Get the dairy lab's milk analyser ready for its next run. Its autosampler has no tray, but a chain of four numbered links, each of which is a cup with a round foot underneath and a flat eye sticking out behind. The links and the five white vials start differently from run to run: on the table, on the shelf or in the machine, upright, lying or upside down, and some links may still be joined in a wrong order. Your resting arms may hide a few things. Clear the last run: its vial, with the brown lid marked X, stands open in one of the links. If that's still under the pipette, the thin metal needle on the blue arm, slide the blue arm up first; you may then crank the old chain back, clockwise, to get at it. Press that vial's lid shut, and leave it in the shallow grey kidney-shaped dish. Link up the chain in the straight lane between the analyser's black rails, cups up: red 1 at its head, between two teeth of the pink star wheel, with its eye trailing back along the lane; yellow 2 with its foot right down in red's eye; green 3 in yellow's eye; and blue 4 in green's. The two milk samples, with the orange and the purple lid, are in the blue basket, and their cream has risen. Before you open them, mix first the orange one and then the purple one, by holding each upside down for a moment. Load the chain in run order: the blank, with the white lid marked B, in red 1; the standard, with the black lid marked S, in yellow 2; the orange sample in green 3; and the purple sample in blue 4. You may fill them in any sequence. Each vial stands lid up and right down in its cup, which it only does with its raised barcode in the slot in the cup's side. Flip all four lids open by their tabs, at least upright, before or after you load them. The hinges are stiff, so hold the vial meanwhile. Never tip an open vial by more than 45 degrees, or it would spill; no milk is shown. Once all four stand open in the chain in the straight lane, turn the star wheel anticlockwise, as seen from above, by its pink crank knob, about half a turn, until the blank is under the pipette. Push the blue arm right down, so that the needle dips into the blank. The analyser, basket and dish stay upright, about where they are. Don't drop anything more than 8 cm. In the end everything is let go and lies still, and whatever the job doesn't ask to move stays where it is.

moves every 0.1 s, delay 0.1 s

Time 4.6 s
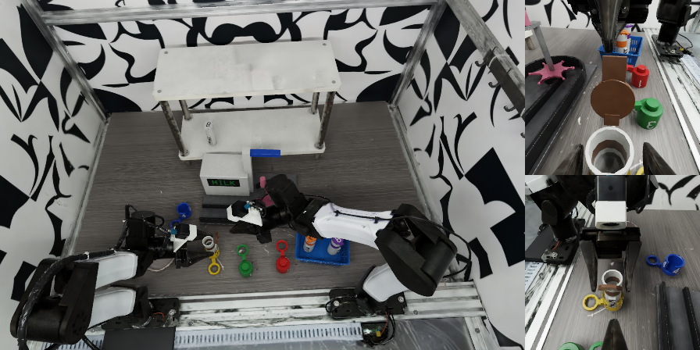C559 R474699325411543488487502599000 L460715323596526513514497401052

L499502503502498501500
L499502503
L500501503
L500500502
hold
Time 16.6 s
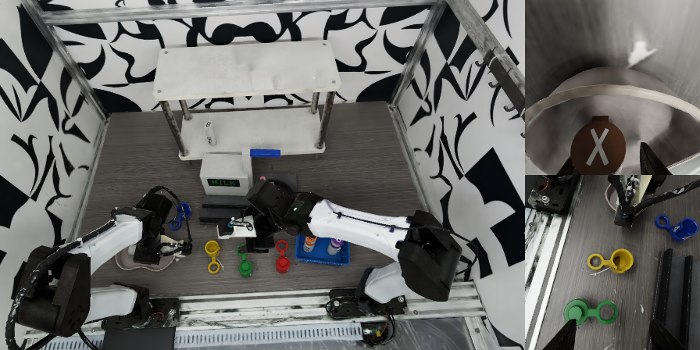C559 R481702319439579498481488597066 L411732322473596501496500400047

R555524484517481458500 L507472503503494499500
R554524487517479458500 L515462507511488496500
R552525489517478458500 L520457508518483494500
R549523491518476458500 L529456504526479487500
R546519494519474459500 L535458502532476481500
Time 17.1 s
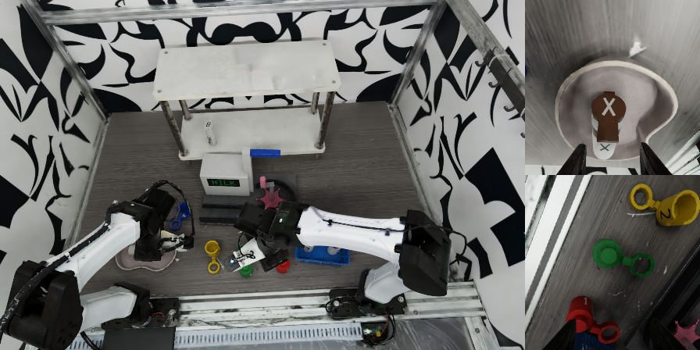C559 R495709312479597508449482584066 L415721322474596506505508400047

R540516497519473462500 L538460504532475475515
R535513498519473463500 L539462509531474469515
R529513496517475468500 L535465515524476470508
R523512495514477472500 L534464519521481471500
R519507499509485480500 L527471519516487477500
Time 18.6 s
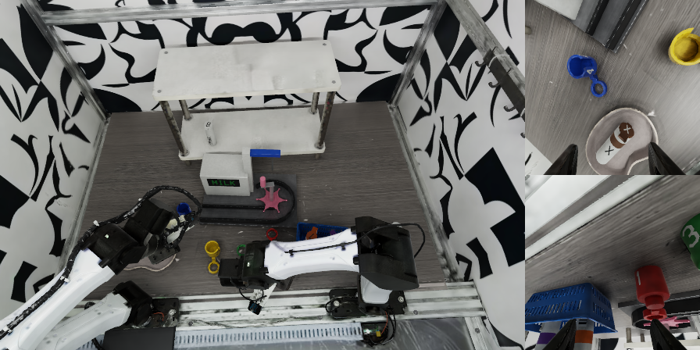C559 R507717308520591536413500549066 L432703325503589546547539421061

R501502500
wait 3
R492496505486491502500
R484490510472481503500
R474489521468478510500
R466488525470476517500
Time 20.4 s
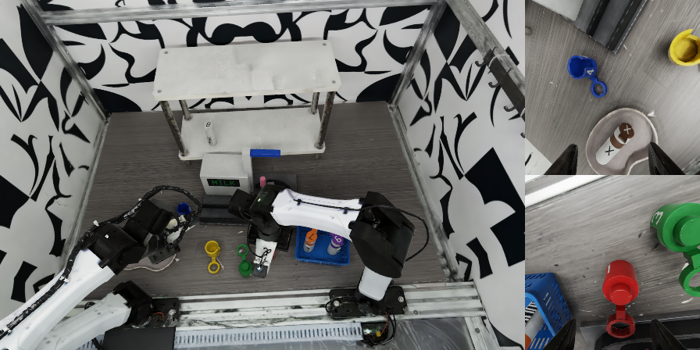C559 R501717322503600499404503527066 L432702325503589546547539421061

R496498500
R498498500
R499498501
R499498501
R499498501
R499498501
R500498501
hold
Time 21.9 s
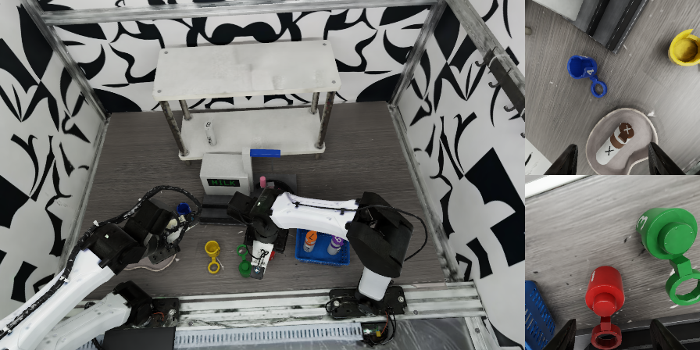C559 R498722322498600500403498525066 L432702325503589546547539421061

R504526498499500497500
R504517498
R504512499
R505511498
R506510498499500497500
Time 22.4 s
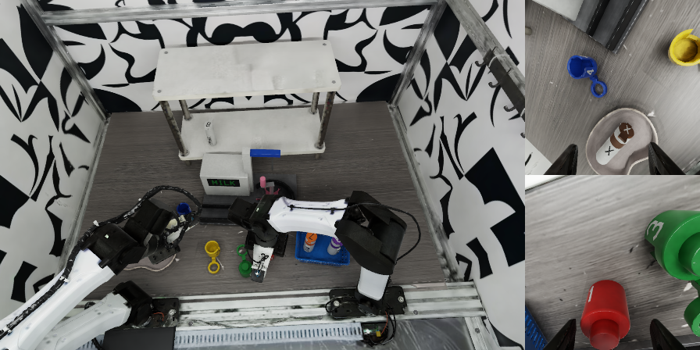C559 R498727322499600500403499525066 L432702325503589546547539421061

R507510497499500497500
R507510497499500497500
R506509497499500497500
R504505499
R502502500
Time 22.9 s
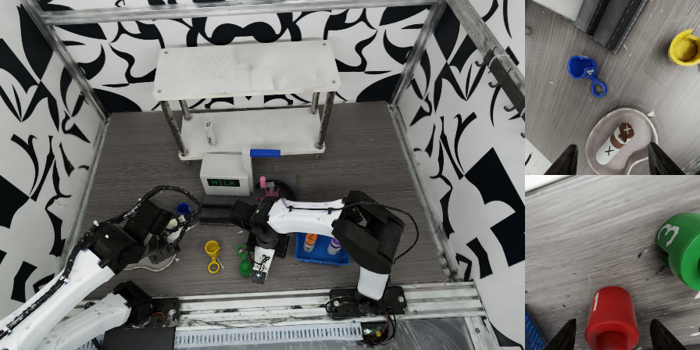C559 R500729321501600499403501525066 L432702325503589546547539421061

hold
hold
hold
hold
hold
R500499500500500500463
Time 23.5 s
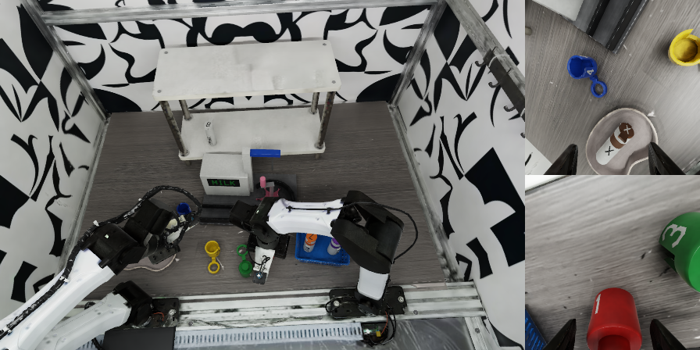C559 R500730321501600499403501525066 L432702325503589546547539421061

R500499500500500500463
R500499500500500500480
R500499500500500500490
R500499500500500500490
R500499500500500500490
R500486500 L511490505504486483500
R500473500 L523479509507472466500
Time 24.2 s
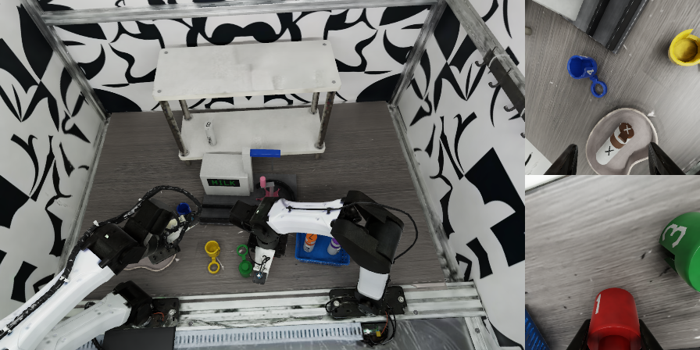C559 R500730321501600499403502525039 L432702325503589546548539421061

R495456507500515512490 L533469513508463451500
R490441515502530524490 L539463516507459443500
R485442522502541534490 L540462517503461441500
R482451526501545537490 L540462517500465440500
R476463526498544538490 L539462517496469440500
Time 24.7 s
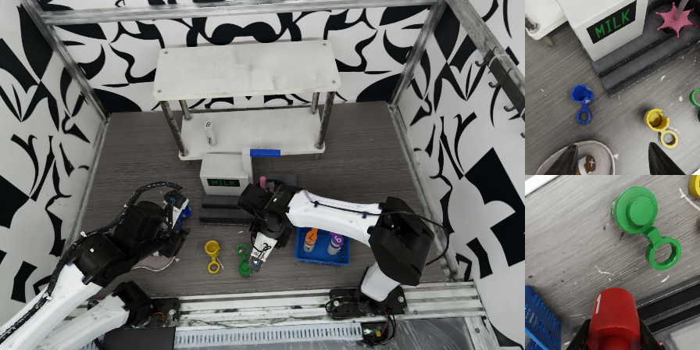C559 R498714326481598505414481548039 L443691329528574561587507451061

R470465528497543541490 L539461516494472439500
R465457532497542545490 L539463514491477438500
R463448534497541549490 L539463513489480438500
R464439535495538552490 L538460513487484437500
R466434534494535554490 L539456512487487436500
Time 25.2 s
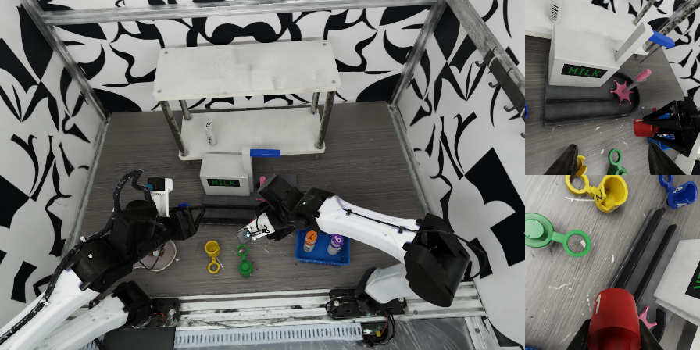C559 R493706332452586519457459580039 L454679333550552570583449478061

R470428531492531557490 L536457511485491438500
R472422528492528559490 L534459510484495439500
R477416524491523561490 L528473510484497450500
R481409520491520563490 L523486508485499460500
R488404515491515565490 L515492505490500473500
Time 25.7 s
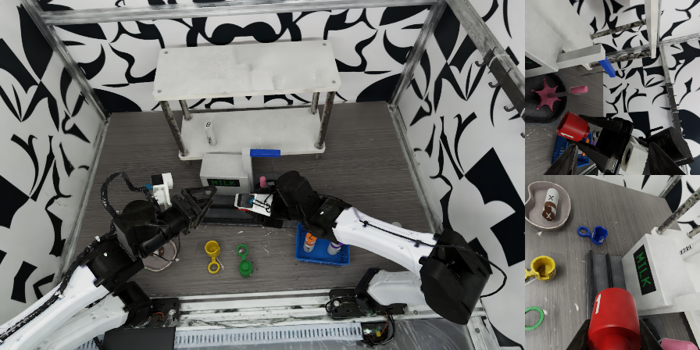C559 R485690342423551538522466591039 L467667337568521570528404501061

R493400509491511567490 L508493502495500483500
R490424502490506557490 L504493501499500489500
R486448495489501547490 L502496500500500493500
R489462495494499533490 L502500500500500496500
R493469496498498523490 L502502500
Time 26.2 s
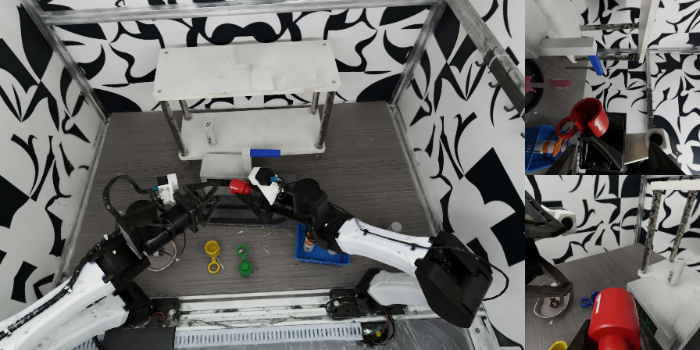C559 R482674344412513545546501589039 L470665338570514570512401508061

R498465500503500517490 L501503500
R500466500506500514490
R500472500505500511490
R500475500505500509490
R500479500505500507490
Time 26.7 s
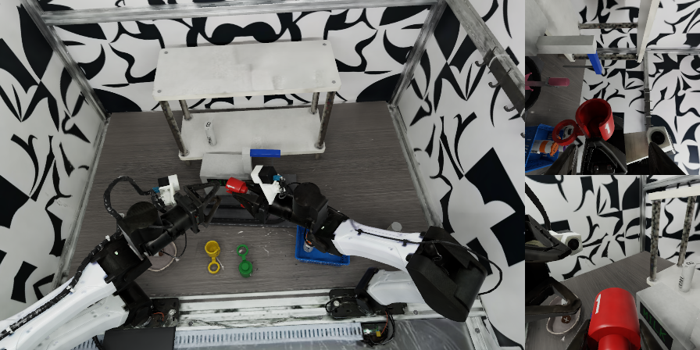C559 R480671343410504544544512589039 L470666338571512570509401508061

R500483500504500506490
R500487500504500504490
R500491500503500503490
R500495500
hold
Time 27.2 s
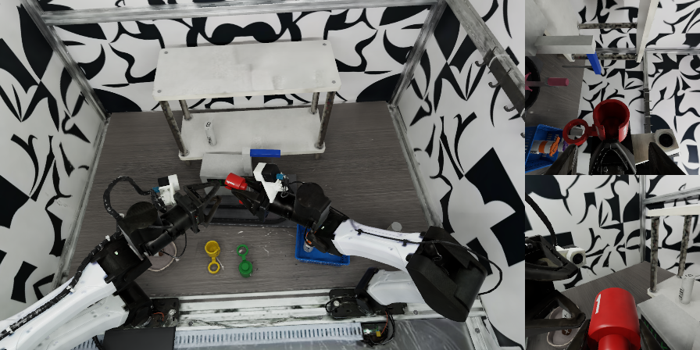C559 R480667343410496544544512589039 L470666338571512570509401508061

hold
hold
hold
L510497509500500500500
L520493517500500499500
L525495522
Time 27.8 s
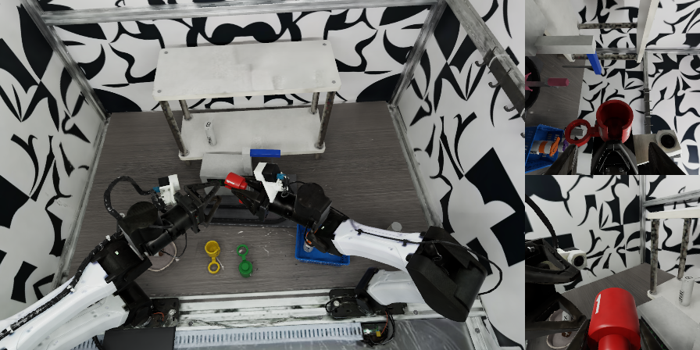C559 R480666343410496544544512589039 L470666338571512570509401508061

L526490522501500498500
R499500498 L519487516502500497500
R497497496 L514490511
R498497497 L508489506501499497500
R499497499 L505488503502499497500
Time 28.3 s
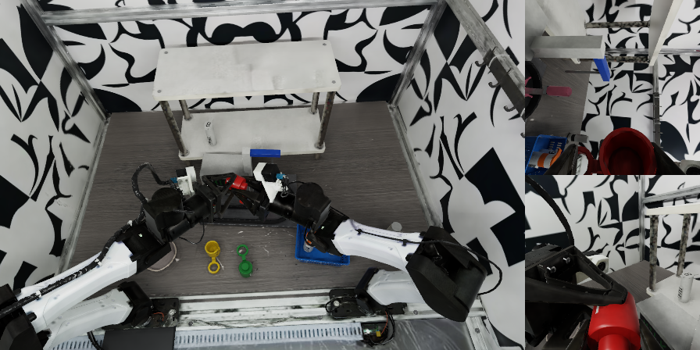C559 R480667343410498545544512589039 L479670346570517569513401511061

R500497500 L503488502
R501498501 L502488502
R501499502 L502489503
R501499502 L502489503
R501500502 L502490503
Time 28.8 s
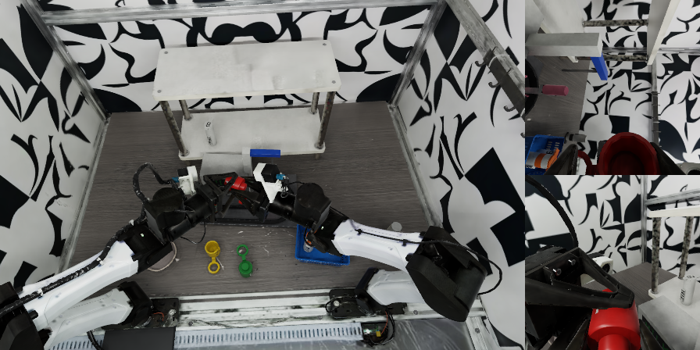C559 R480666343410496544543512590039 L480670346571516569512401511061

R501501502 L501492502
R501502502 L500494501
R501502502 L499497501
R501502502 L499498500
R501502501 L500499500
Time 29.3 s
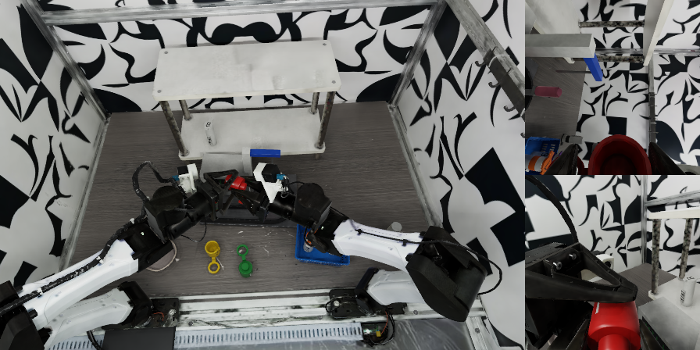C559 R480666343410496544543511590039 L480668347571514569510401510061

R500502501
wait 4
L498498499
L496496499
L496496499500501500466
L496497499499501501466
L498501498499501501481
R500502500 L498500499499501501489
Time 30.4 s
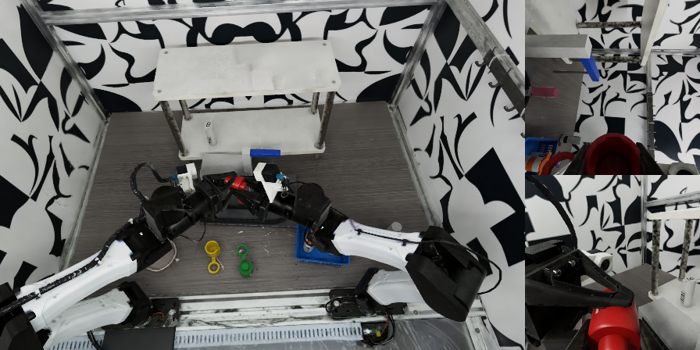C559 R480666343410495544543511590039 L480667347571514570510401509039

R500502500 L498500499499501501489
R500502500 L498500499499501501489
R500503500499500499518 L498500499
R501503500499500498518 L498501499
R501503500499500499514
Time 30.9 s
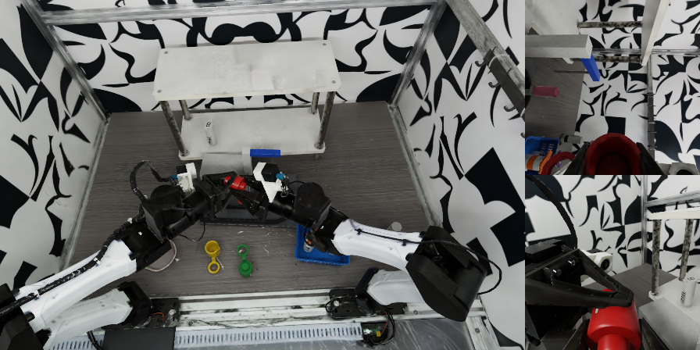C559 R479666343410496543543512590049 L479666346571515569510401510039

hold
R500497499
R500497499
R512505491499499499500
R523512484497498496500
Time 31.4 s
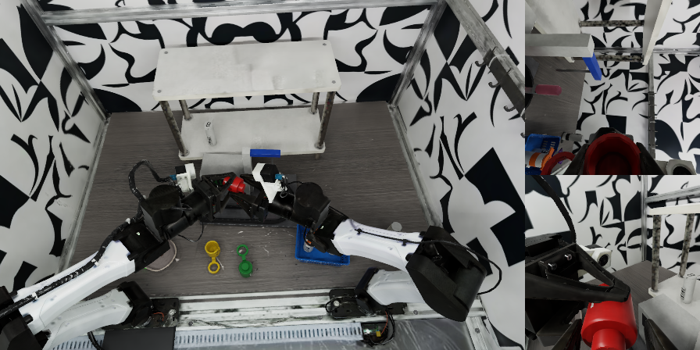C559 R480667343410498543543512590056 L479667346571515569511401511039

R536520478495497493500
R541526476494496490500
R551528483494499489500
R559528489493501489500
R566520500495508492500 L505519509512491519490
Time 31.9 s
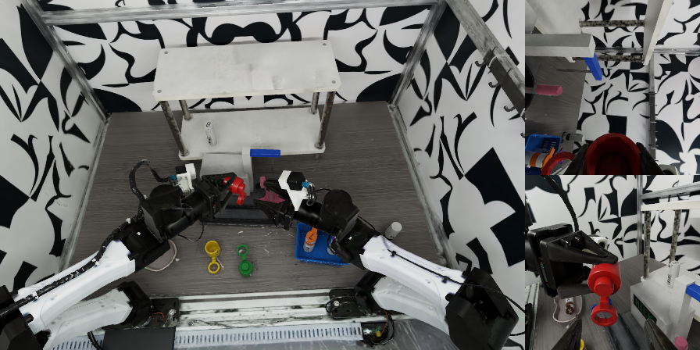C559 R497668338411501546546510588056 L479667346571516569511401511039

R566513507497512494500 L509540518522482539490
R540516503496507495500 L517557517526482553490
R515519498494500496500 L517560514527483558490
R496522493493495497500 L513549513528486558490
R495518495494496498500 L514540512529489557490
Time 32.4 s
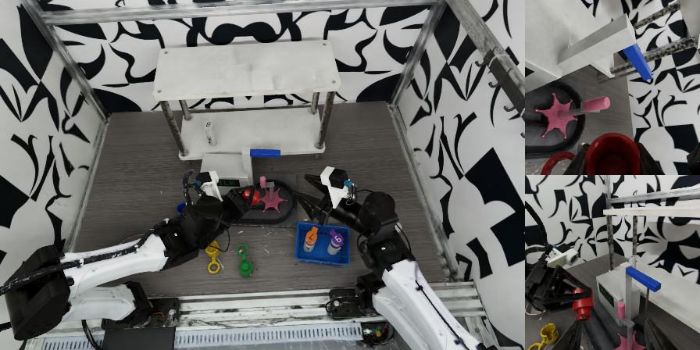C559 R518667341420502559559506580056 L488688349552533578558419496039

R497514497496497498500 L516541511528492557490
R497511497497498499500 L516546509526493559490
R498509498497498499500 L518553507521495554490
R499506499 L519556504516497548490
R499502500 L508536503511497532490
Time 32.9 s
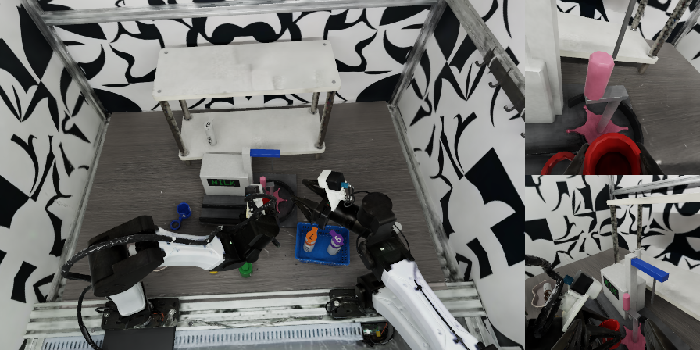C559 R517670340418506557557509582056 L501709351526537589596478481039

L497516501507497519490
L490499501505496509490
L492496500504496505490
L492498499503497504490
L492499499502497504490
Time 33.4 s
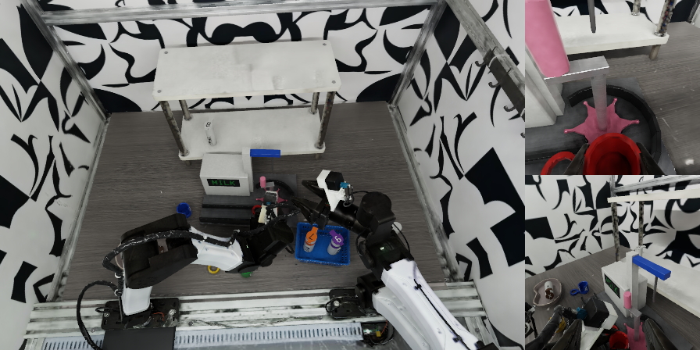C559 R517671340418507556557509582056 L503716352519536591598498481039

L494500498502498503490
L495501498501499503490
L496502498
L497503498
L497503499
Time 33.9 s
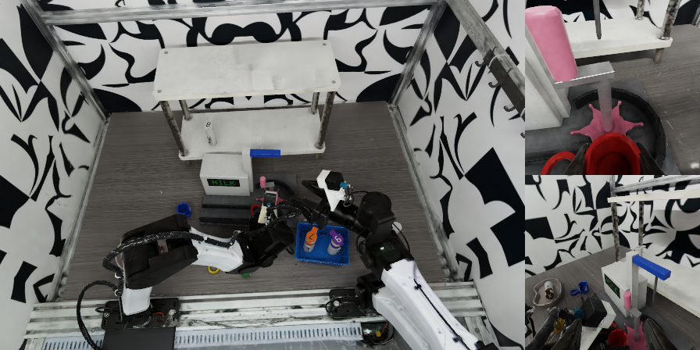C559 R517671340418507556557509582056 L503715352516534593599501483039

L497504498
L498503499
L499502499
hold
hold
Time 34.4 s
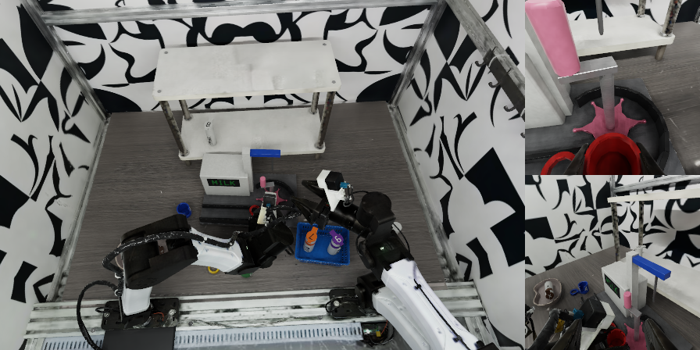C559 R517671340418507556557509582056 L502716352515534593599502483039

hold
L501503500500500499490
L502505500500499498490
L502505500
L502508501
L502511501500498498490
L502511501
L501512502500496499490
L501511503500494498490
L501510506500489498490
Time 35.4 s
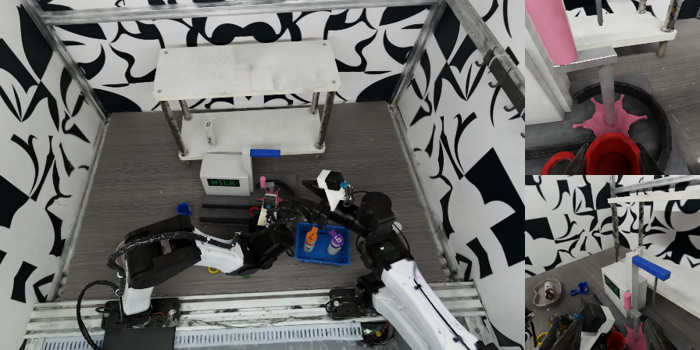C559 R517671340418507556557509582056 L502718352514535593599503484039

L502509507500484498490
L501507506500487498490
L497507503500491499490
L493509501500494501490
L495508501500496501490
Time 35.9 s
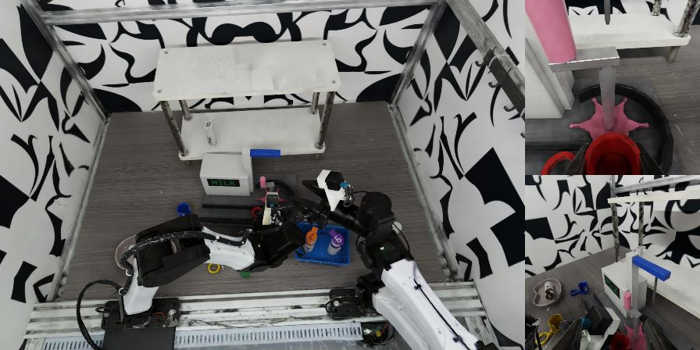C559 R517671340418507556557509582056 L503719353505535594600500495039

L498507502500497501490
L499507502
L500505502
L501502501
hold
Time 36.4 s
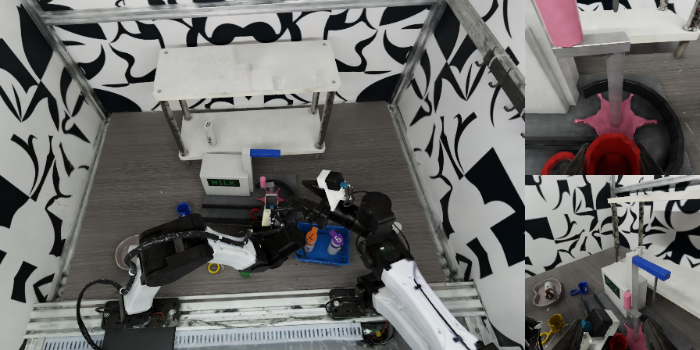C559 R517671340418507556557509582056 L502721353502535594600502498039

hold
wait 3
L500503500
L500505500
L500507500500500499490
L501507501
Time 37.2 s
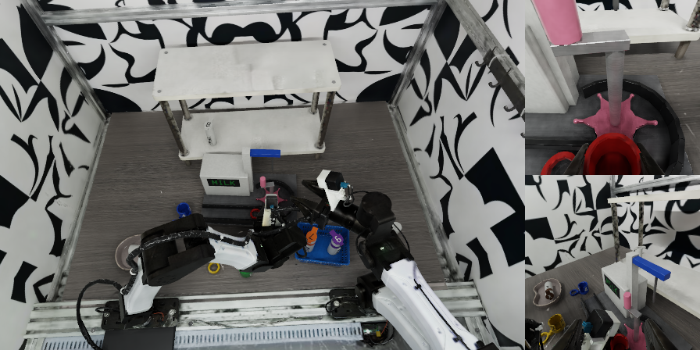C559 R517671340418507556557509582056 L502721353501535594600502498039

L501507501501501498490
L501509500501503498490
L501508500500503499490
L500506500500503500490
L500504500
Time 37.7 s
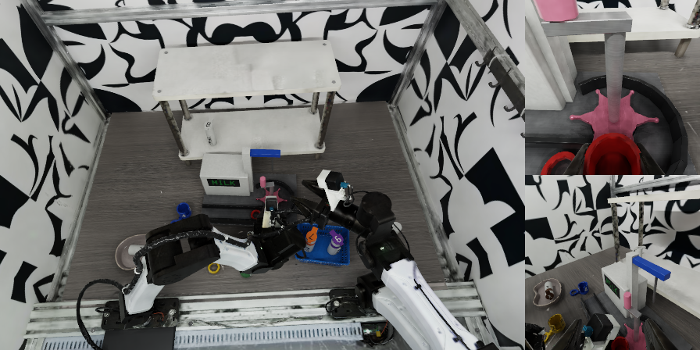C559 R517671340418507556557509582056 L502724354502534594600500498039

L499504500
L499504499
L499504499
L499504499
L500503499
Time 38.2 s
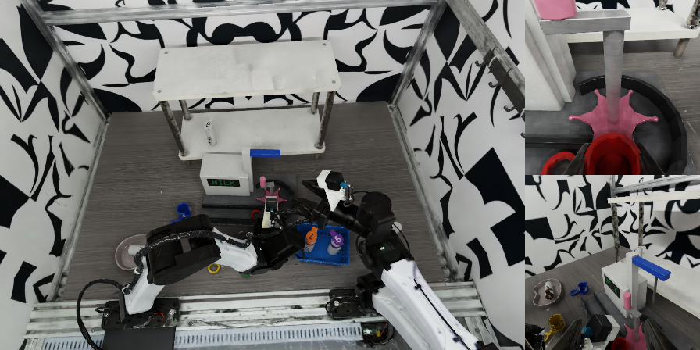C559 R517671340418507556557509582056 L502724354503533594600500497039

L501502499
L501502499
L500502499
L500502499
L500502499
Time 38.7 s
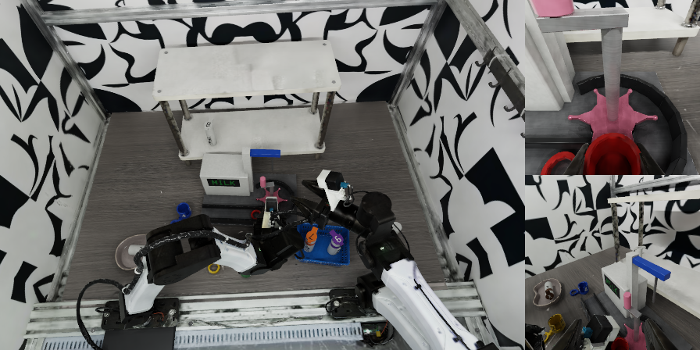C559 R517671340418507556557509582056 L502724353504533594600500496039

L500502500
L500502499
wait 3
L500495501499500500519
L500488501499500500519
L499488501500500500514
L497488502501498500500
